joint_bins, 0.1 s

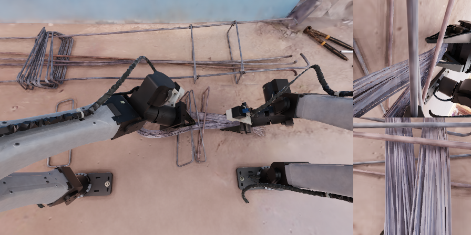R joints -1 90 29 -32 -55 -93, 189 -178 38, 0 82 -58, 100 0 0, 42. L joints -51 94 48 -2 33 -64, 180 -56 91, -7 -78 -62, 3 -62 78, 5. Camera 59 8 567, 28 -3 -96, -3 -100 3

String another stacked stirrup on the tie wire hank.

128 128 128 128 128 128 0 128 128 128 128 128 128 44
